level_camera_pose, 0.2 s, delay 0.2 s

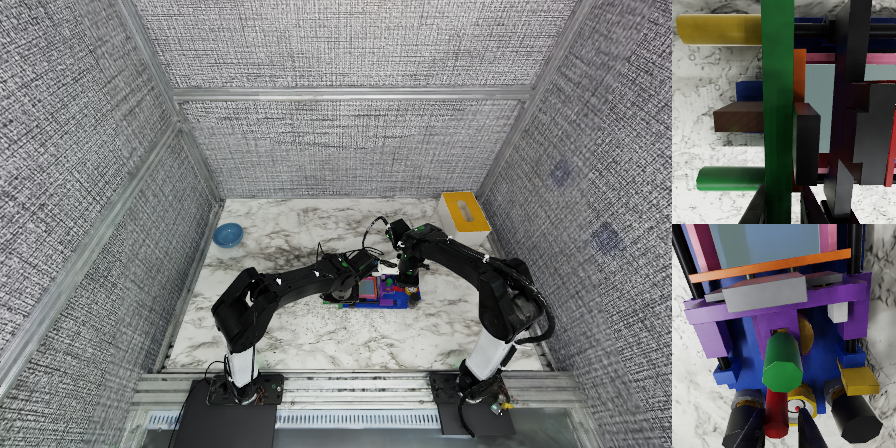R 204 809 424, -2 100 1, 18 0 98, 21. L 10 827 387, 1 97 23, 100 0 -2, 19. Camera 897, -1 77 64, 100 1 0
R551702356498600501518500598021 L502707347501597523600500498019

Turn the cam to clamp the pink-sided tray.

R551703358499600499501501600021 L502708347499597523600501499000
